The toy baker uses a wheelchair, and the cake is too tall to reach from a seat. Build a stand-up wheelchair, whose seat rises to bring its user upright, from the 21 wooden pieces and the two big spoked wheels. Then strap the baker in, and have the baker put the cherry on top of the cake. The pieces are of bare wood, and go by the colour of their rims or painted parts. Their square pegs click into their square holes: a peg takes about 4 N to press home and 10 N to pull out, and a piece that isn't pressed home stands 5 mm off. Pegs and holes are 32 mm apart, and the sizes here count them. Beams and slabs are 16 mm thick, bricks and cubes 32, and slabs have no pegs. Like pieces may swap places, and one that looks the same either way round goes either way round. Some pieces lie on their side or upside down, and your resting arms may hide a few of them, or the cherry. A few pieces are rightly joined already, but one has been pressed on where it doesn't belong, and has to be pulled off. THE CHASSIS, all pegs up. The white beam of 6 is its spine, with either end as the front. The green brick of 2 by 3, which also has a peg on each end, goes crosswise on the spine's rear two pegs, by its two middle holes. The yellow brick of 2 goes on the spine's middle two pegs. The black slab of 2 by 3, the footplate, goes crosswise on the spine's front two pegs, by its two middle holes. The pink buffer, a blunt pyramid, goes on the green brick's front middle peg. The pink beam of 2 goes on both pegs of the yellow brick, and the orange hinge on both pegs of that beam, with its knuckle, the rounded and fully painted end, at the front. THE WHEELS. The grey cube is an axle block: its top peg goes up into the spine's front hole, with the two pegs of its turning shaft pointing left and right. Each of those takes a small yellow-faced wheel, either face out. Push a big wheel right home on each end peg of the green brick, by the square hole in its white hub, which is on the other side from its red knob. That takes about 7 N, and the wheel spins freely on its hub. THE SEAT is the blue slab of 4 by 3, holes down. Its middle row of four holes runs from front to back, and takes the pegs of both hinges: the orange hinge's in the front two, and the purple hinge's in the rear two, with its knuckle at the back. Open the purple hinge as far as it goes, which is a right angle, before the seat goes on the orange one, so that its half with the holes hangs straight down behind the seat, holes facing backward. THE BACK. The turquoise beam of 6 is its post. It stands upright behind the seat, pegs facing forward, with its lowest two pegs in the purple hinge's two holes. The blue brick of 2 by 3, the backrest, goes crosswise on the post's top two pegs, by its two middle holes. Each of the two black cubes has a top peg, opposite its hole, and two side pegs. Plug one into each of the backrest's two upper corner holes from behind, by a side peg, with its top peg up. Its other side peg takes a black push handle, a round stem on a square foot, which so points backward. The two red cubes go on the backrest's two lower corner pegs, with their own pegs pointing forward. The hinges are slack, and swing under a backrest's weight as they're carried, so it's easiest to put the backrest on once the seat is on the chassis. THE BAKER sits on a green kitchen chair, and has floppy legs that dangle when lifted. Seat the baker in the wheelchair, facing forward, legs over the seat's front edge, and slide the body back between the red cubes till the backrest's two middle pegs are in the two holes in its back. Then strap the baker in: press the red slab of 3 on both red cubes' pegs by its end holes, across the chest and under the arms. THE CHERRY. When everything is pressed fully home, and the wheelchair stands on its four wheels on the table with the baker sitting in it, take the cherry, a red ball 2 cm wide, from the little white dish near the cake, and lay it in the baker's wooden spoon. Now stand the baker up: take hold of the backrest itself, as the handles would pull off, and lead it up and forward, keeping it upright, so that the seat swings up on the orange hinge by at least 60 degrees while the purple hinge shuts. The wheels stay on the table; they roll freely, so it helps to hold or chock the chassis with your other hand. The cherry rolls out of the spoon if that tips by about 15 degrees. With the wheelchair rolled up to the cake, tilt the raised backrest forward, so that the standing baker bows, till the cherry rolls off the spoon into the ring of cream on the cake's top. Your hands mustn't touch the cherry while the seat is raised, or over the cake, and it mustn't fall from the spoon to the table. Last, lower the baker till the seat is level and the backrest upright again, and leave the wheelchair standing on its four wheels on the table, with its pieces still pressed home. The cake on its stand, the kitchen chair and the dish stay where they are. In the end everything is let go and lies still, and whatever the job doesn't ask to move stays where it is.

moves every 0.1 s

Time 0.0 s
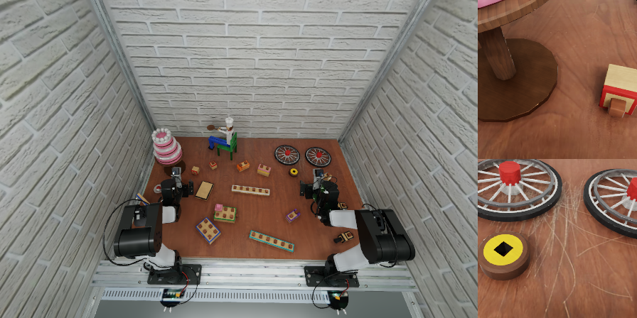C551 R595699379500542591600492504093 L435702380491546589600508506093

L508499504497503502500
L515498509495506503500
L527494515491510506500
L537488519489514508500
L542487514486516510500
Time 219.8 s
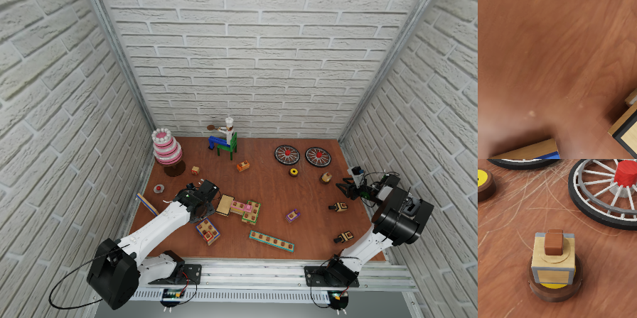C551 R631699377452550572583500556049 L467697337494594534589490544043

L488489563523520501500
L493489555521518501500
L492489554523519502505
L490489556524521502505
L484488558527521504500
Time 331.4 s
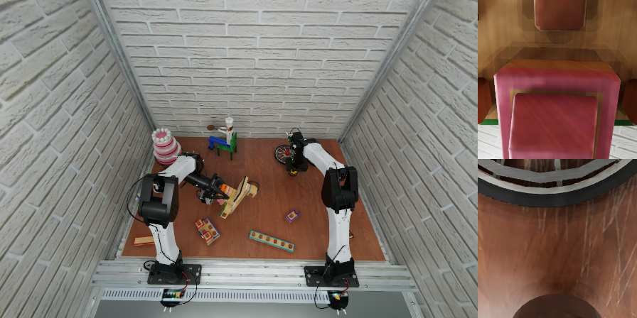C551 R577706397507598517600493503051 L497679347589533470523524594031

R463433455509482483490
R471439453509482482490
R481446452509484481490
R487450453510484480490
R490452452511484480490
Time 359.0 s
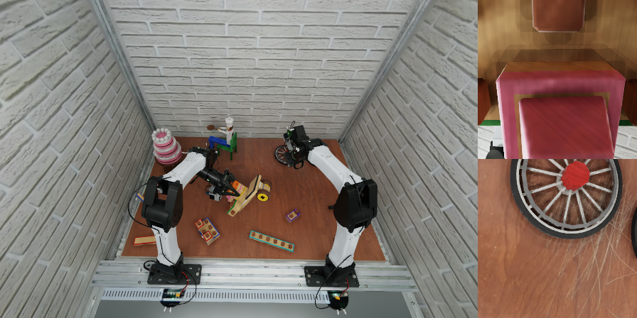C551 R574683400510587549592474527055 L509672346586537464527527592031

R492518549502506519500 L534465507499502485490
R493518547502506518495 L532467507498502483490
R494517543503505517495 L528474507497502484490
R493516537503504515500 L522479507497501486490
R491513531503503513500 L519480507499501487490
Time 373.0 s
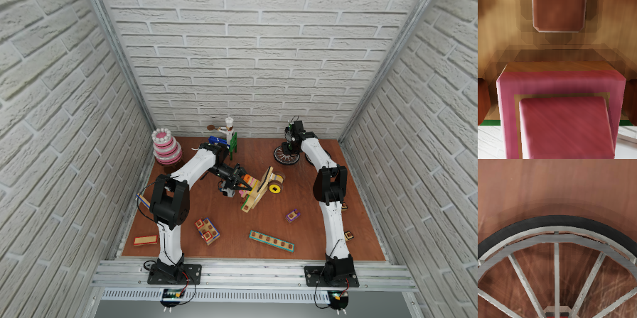C551 R574703427495589545599497517027 L520662348589523460533528590031

R500432464505493486490 L504492501502501495490
R505434463506494485490 L504492501502501495490
R510443459504494482490 L504492502502500495490
R515452443501493479490 L504492502502500495490
R514447438501491478490 L504492502502500495490
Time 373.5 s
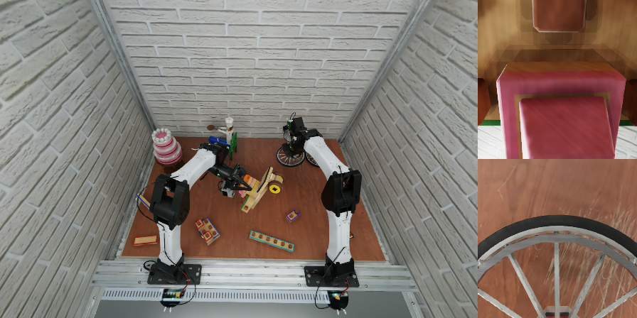C551 R572685410506589546594479528027 L520662347589523460533528590031

R515447442503491479490 L504492502502500495490
R517451450504493481490 L504492502502500495490
R520461454503494482490 L504492502502500495490
R518474467502497486490 L504492502502501495490
R518477466502496487490 L504492502502501495490
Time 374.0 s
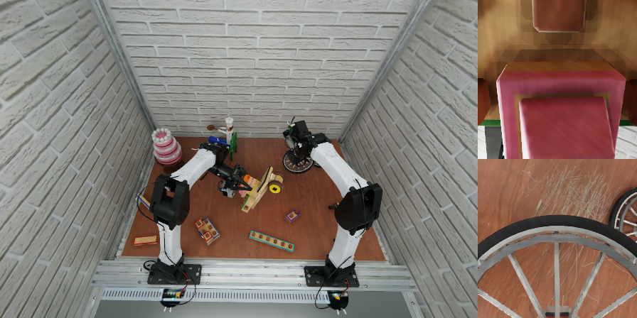C551 R574672394517586548585463537027 L520662347589523460533528590031

R517476462503496486490 L504492502502500495490
R517472454503495485490 L504492502502500495490
R514471466504496489490 L504493502502500495490
R509469467507496491490 L504493502502500495490
R505473465507496491490 L504493502502500495490
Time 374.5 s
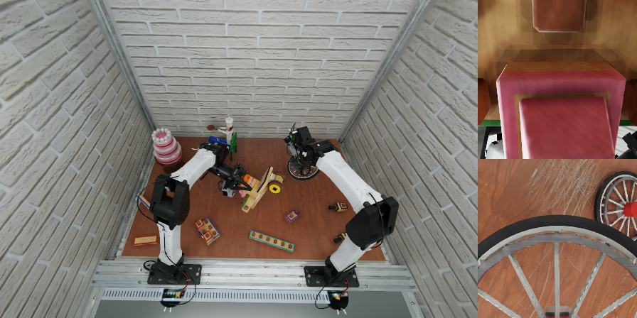C551 R576667381523583550578453543027 L520662348589523460533528590031

R500474457508494491490 L504493502502500495490
R501475469508496493490 L504493501502500495490
R505474468509497494490 L504493501502501495490
R507476466510497494490 L504493501502501495490
R504478457511495493490 L504492501502501495490
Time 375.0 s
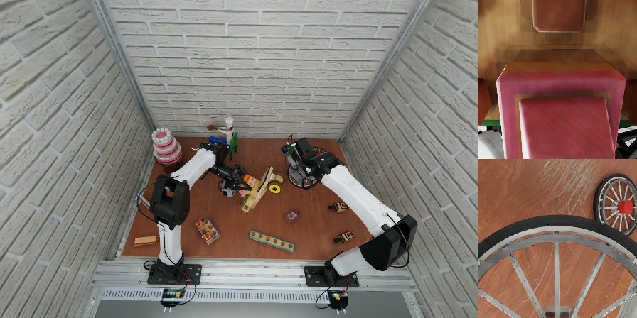C551 R572662369522579557571447546028 L520662348589523460533528590031

R505479468510497495490 L504492501501500495490
R509479469512497496490 L504493502501500495490
R512483467512498496490 L504493502502500495490
R512485457513496495490 L504493502502500495490
R510483470512498498490 L504493502502500495490
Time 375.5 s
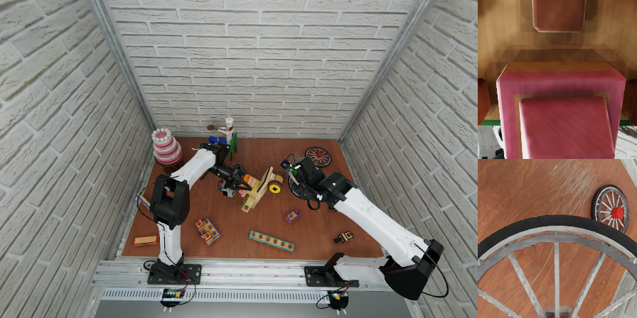C551 R569657353517572568562439549028 L520662348589523460533528590031

R514486470513498498490 L504493501502500495490
R516493468514497498490 L504493501502501495490
R515497461514495498490 L504493501501501495490
R501497467515493501490 L504492501501501495490
R490500476514493502490 L504492501501500495490
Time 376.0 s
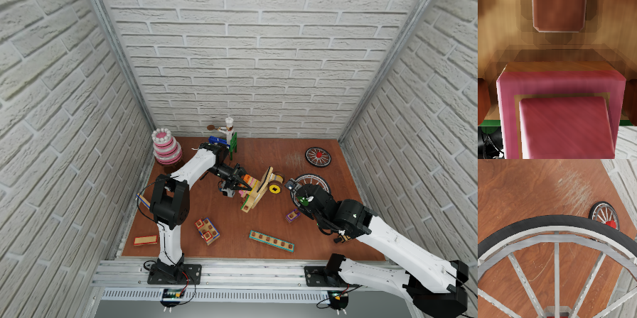C551 R569657338506563577554433550028 L520662347589523460534528590031

R482508482511492501490 L504493502502500495490
R478509484510492502490 L504493502502500495490
R477506483511493505490 L504493502502500495490
R475504482511492507490 L504493502502500495490
R486500490510497507490 L504492502502500495490
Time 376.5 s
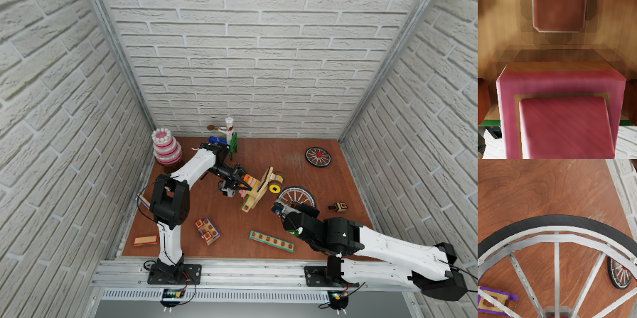C551 R555664328491559580542430557028 L520662348589523460533528590031

R488499489509497507490 L504492501502500495490
R486500485510495508490 L504493501502500495490
R480505477509491508490 L504493501502501495490
R478504477510492507490 L504493500502501495490
R476498480512494508490 L503492500501501495490
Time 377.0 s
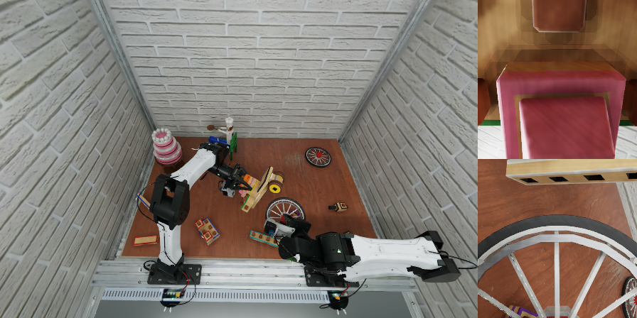C551 R545669318475555580534428560028 L520662348589523460533527590031

R476495483513495508490 L504492501501500495490
R472490494514500506490 L504492501501500495490
R469483504516505505490 L504493502502500495490
R464477510518508504490 L504492501502500495490
R474474509515507506490 L504492501502501495490
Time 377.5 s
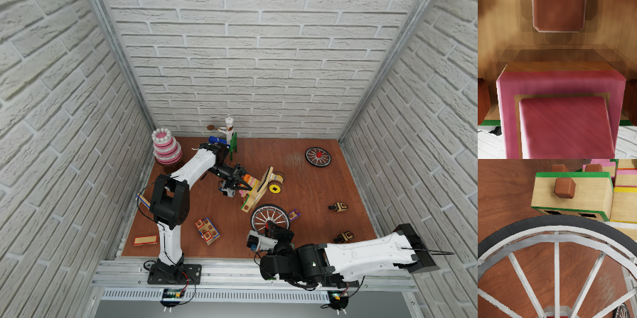C551 R531671314472546585529420553028 L520662348589523460533528590031

R473472509516507507490 L504492501502501495490
R471475509517507505490 L504492501502501495490
R463478508519508502490 L504492501502500495490
R475480507515506503490 L504492502501500495490
R477482506515507504490 L504492502502500495490
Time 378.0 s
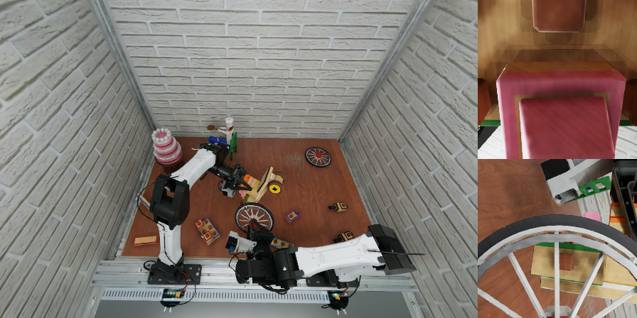C551 R517670315476534591529413540028 L520662348589523460533528590031

R480483506515507504490 L504492501502500495490
R476486506515507502490 L504492501502500495490
R481488506514507502490 L504492501502500495490
R488484505512506503490 L504492501502501495490
R495483509511506504490 L503492501502501495490
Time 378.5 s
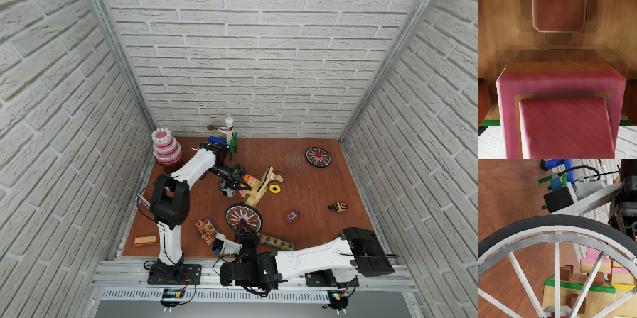C551 R507672316479526594528409531028 L520662348589523460533528590031

R500484512510505504490 L503492501502501495490
R504486514509505503490 L504492501502500495490
R507491515508506502490 L504492502502500495490
R508491516507506502490 L504493502502500495490
R508492515507506502490 L504492502502500495490
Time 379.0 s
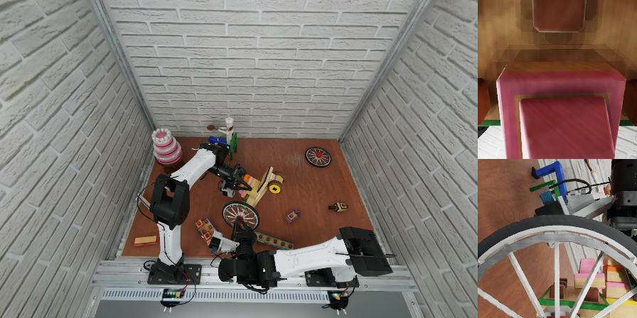C551 R505672318479521595529408527028 L520662348589523460533528590031

R508494514506506501490 L504492502502500495490
R509493512506506501490 L504492502502500495490
R509492509505505502490 L504492501502500495490
R510493507505505501490 L504492501502501495490
R511493507504505501490 L503493501502501495490
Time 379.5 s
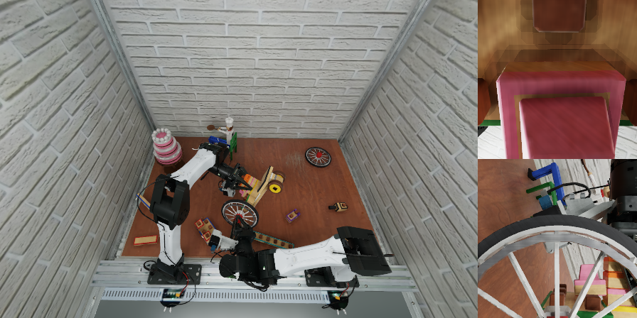C551 R504672320479519596529408525028 L521662348589522460534527590031

R511492507504506501490 L503493500501501496490
R512493506504506501490 L503493501501500496490
R512493506504506501490 L503494501501500496490
R512493506504505501490 L503494502501500496490
R511493506504505501490 L503494501501500496490
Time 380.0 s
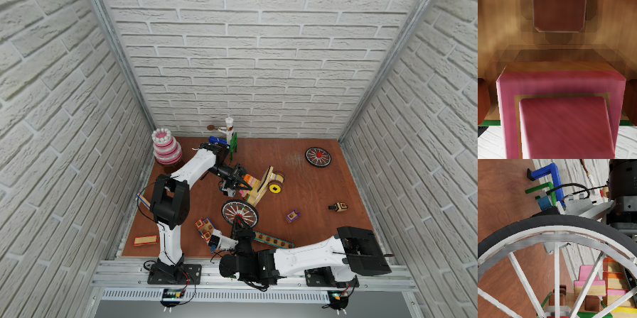C551 R504672320479519596529408525028 L521662348589522460534527590031

R511493506504505501490 L503494501501500496490
R511493506503506502490 L503494501501500496490
R512493506503506502490 L503494501501500497490
R512493506503506501490 L503494501501500497490
R511492506504505501490 L502495501501500497490
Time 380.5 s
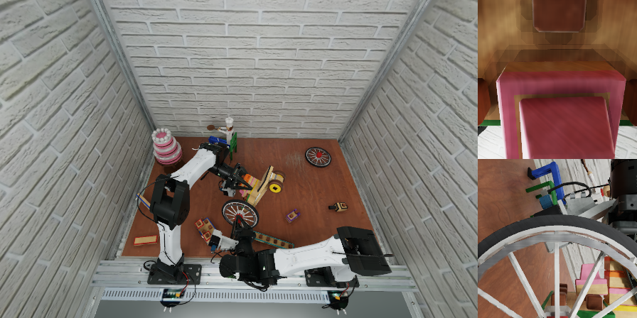C551 R504672320479519596529407525028 L521662348589521460534527590031

R510492506504505502490 L502495500502501496490
R510491506504505502490 L502495500502501496490
R511492506504505502490 L502495500501501497490
R512493506504506501490 L503494501501500497490
R512493506503506501490 L503495501501500497490
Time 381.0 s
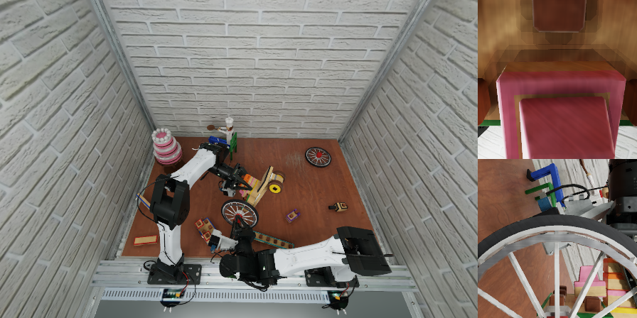C551 R504672320479519596529408524028 L521662348589521460534527590031

R512493506503506501490 L503495501501500497490
R511493506503505501490 L503495501501500497490
R510491506504505502490 L502495501501500497490
R510491506504505502490 L502495501501500497490
R510491506504505502490 L502495501501500497490
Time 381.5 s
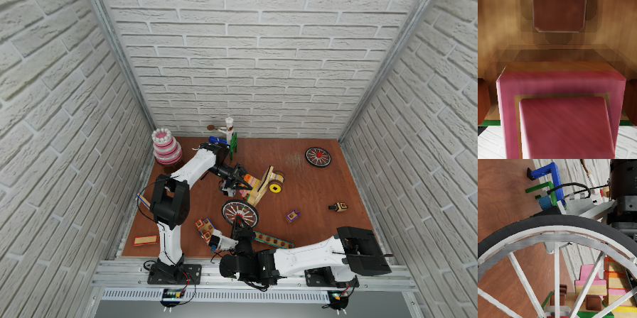C551 R504672320479519596529407524028 L521662348589521460534527590031

R511492506503505502490 L502495501501501497490
R511493506503505502490 L502494500501501497490
R511493506503505502490 L502494501501500497490
R511493506503505502490 L503495502501500497490
R511493506503505502490 L503495502502500497490
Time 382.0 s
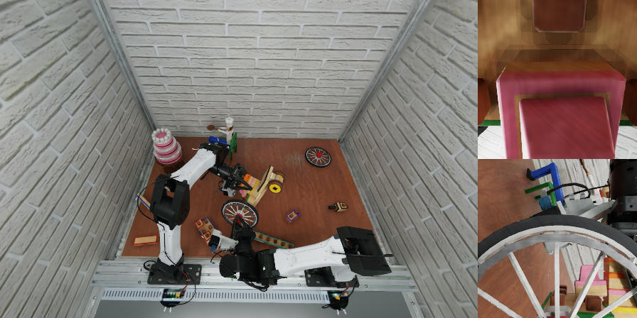C551 R504672320479519596529407524028 L521662348589521460534527590031

R511493506503505502490 L503495501502500497490
R511493506503505502490 L503495501502500497490
R511493506503505502490 L502495501501500497490
R508493504502504502490 L502495500501501497490
R505493502502503502490 L502495500501501497490
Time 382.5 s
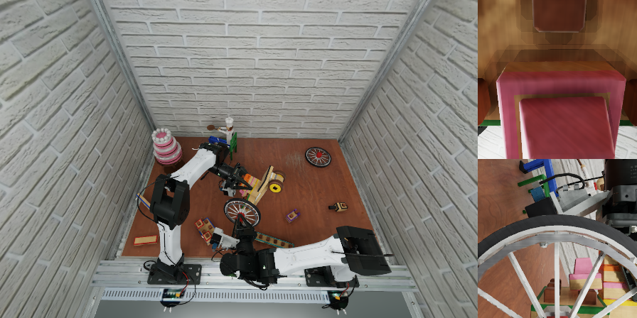C551 R506672321482517597529407521028 L521662348589521460534527590031

R503493501501502502490 L502495500501501497490
R503494501 L502495501501500497490
R502494501 L503495502501500497490
R502494500 L503495502502500497490
R502494500 L503495502502500497490
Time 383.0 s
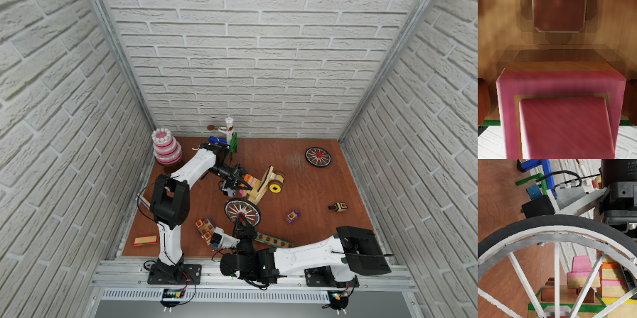C551 R506672321483516597530407521028 L521662348589521460534527590031

R502494501 L503495501502500496490
R501494501 L502495501501500497490
R501494500 L502495501501500497490
R501494500 L502495500501500497490
R501494500 L502495500501500497490
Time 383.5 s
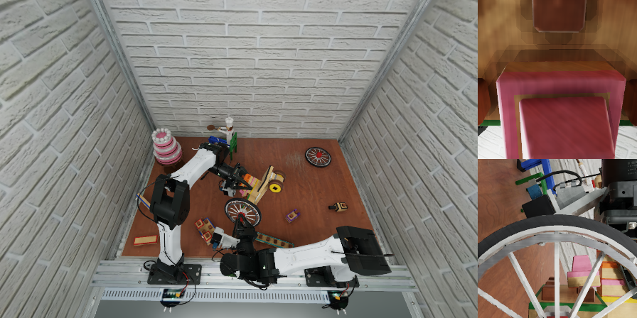C551 R507672321483516597530407521028 L521662348589521460534527590031

R502496501503495501490 L502495500501501497490
R502499503505490502490 L502495500501501497490
R502499503506486502490 L502495500501500497490
R493488502504488506490 L502495501501500497490
R487478499502490509490 L502495501501500497490
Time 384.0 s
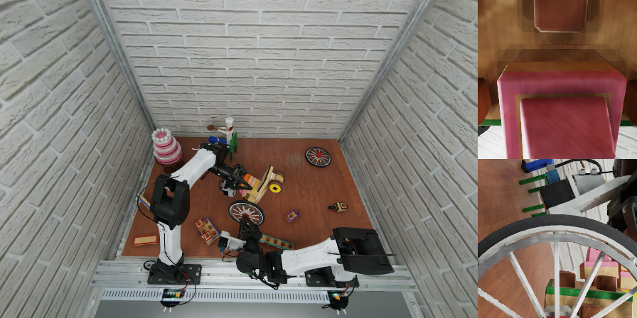C551 R510677323476512596524405518028 L521662348589521460534527590031

R487477498501493509490 L502495500501500497490
R491483499500495507490 L502495501501500497490
R493488499500496504490 L502495501501500497490
R494490499500496503490 L502495500501500497490
R494491499499496503490 L502495501501500497490
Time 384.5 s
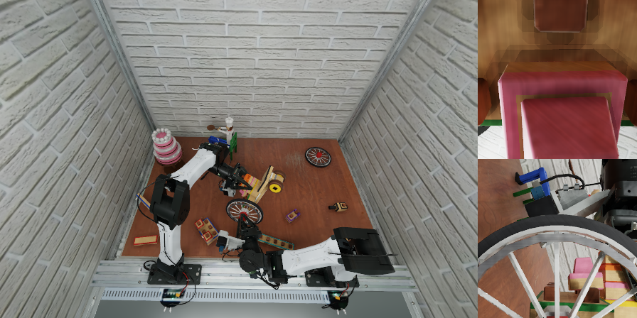C551 R509674323474510596527405517028 L521662348589521460534527590031

R494491499499496504490 L502495500501501497490
R494492499499496504490 L502495500501501497490
R494492498499496504490 L502495500501500497490
R494492498499496504490 L502495501501500497490
R494492498499496504490 L503495502502500497490
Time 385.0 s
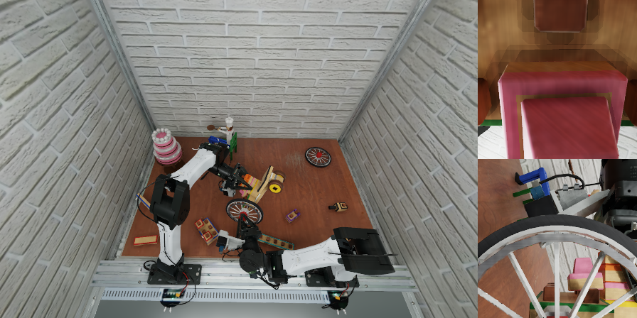C551 R509674323474510596527405517028 L521662348589521460534527590031

R494492498499496504490 L502495501502500497490
R494492498499496504490 L502495501502500497490
R495492499499496503490 L502495501501500497490
R497493499500497503490 L502495501501500497490
R498496500 L502495501501500497490
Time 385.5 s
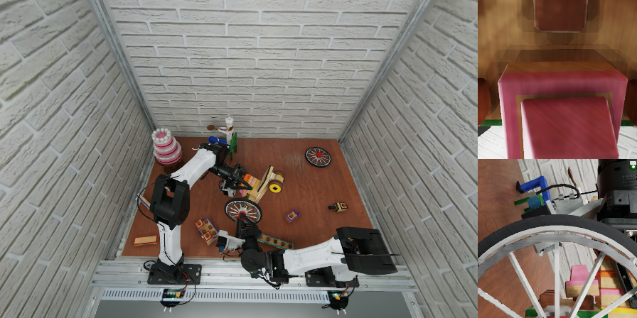C551 R507672322471510595529406519028 L521662348589521460534527590031

R498499500 L502495501501500497490
L502495501501500497490
L502495501501500497490
L502495501501500497490
R500502500 L502496500501501497490
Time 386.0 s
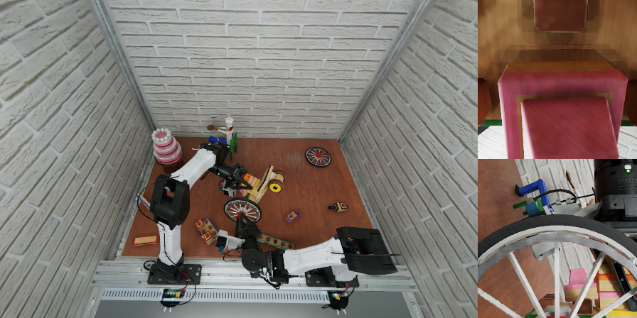C551 R507671322470510595530407519028 L521661348590520460534526590031

R500502500 L501497500
R501502500 L501498500
R501502500 L501498500
R501503500
R501502500
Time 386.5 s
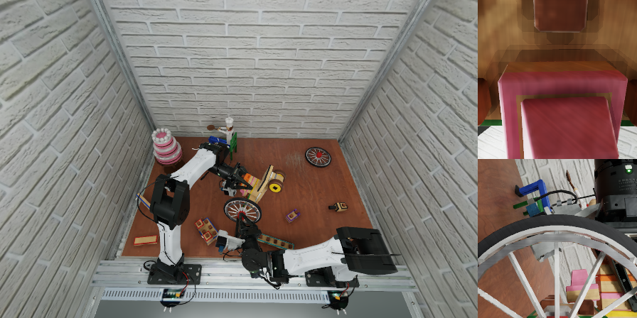C551 R507671322470510595530406519028 L521661348590519460535525590031

R501502500
R501502500
R501502500
R501502500
hold
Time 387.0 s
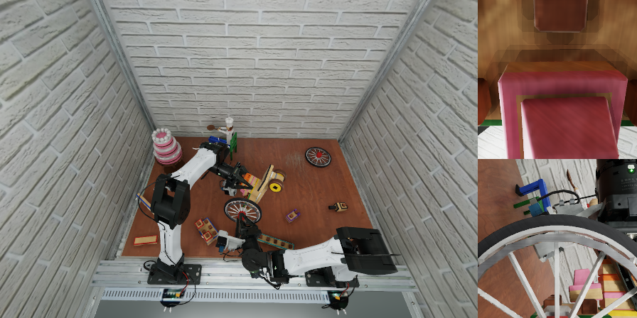C551 R507671322470510595530406519028 L521660348590519460535525590031

hold
hold
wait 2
R502499501498503498490
R505498502497506497490
R505496503497506498490
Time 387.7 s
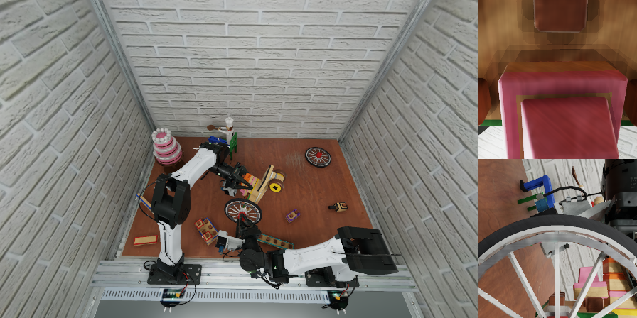C551 R507673322471512595527406520028 L521660348590519460535525590031

R508493504497508499490
R511493504497510498490
R510493504498509498490
R509494503499508499490
R510496503500506499490
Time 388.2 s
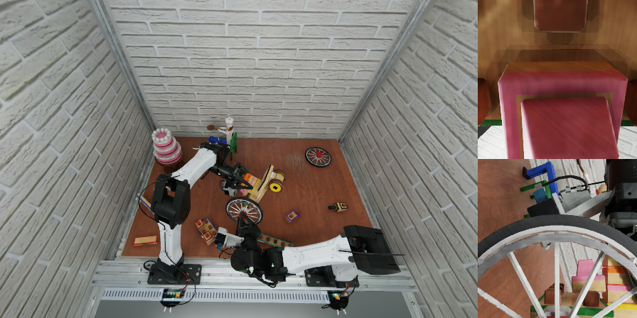C551 R509672323477517596526406523028 L521660348590519460535525590031

R508495503501505499490
R506492503501504500490
R504491502502504502490
R504490502502504502490
R503489502502504502490
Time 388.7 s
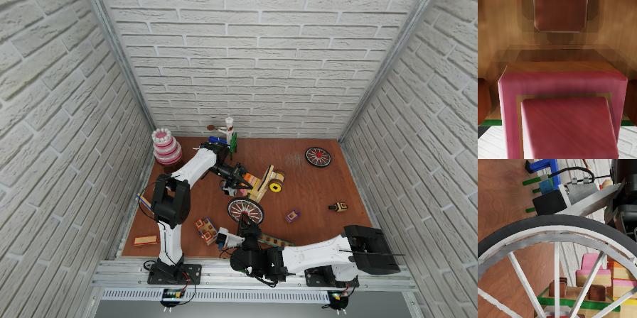C551 R510673323478519596524406524028 L521660348590519460535525590031

R503489502502504502490
R503489502502504502490
R503489502502504503490
R503489502502504503490
R503491502502503502490
R503492501502503502490
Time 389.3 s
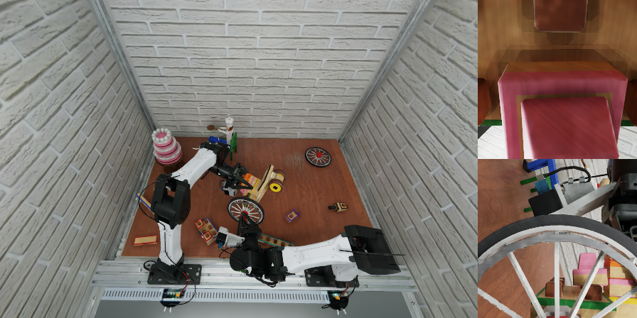C551 R510672323479518596525406523028 L521660348590519460535525590031

R503492501501503502490
R503492501501503502490
R502492501501503502490
R502492501502502501490
R502493501502502501490
R502493501502502501490
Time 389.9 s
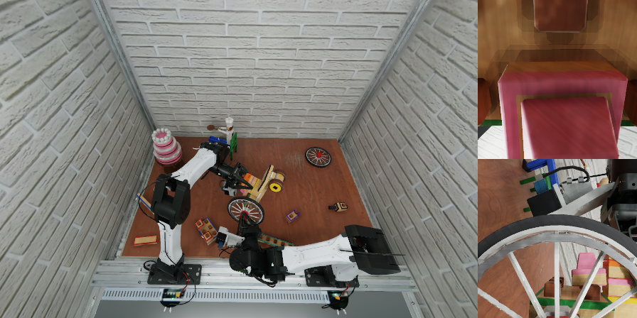C551 R510672323479518596525406523028 L521660348590519460535525590031

R503493501502503501490
R503493501502503501490
R503494501502502501490
R502494501
R502494501
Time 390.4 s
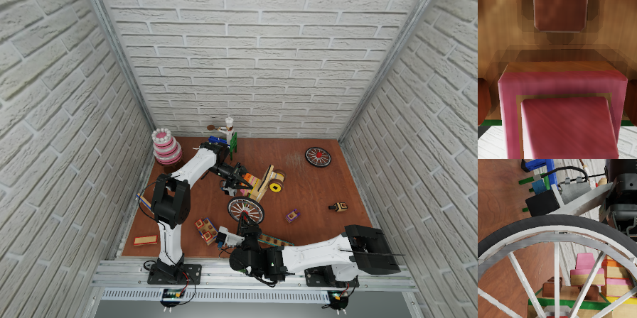C551 R510672323479518596525406523028 L521660348590519460535525590031

R503494501
R503495501
R503495501
R503495501
R503496501
R503495501
R503496501
R503496501
R503496501
R505494503504505502490
R507492505507507502490
R507494504506507502490
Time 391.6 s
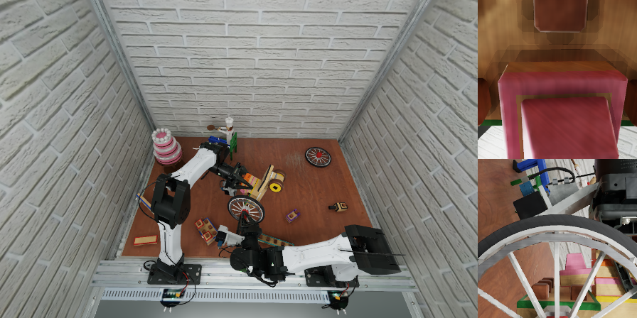C551 R510670324481514597529406519028 L521660348590519460535525590031

R506498503505505500490
R503501502503503499490
R502504501502502498490
R502506501501502498490
R502507501501502497490
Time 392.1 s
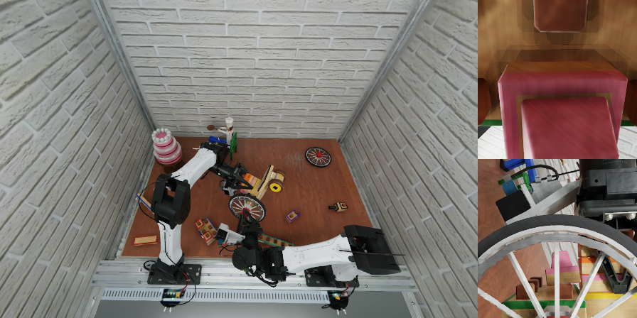C551 R511668324483511598531406516028 L521660348590519460535525590031

R502507501501502497490
R502507500501501497490
R501507501501501497490
R501507500500501497490
R501507500500501497490
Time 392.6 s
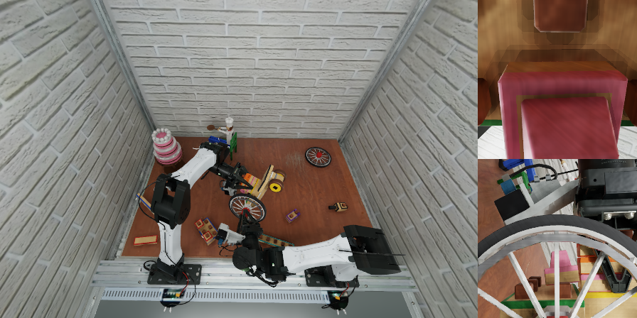C551 R511668324483511598531406516028 L521660348590519460535525590031

R501507500500501497490
R501506501
R501506500
R501506500
R501506500
R501506500
R501506500
R500506500
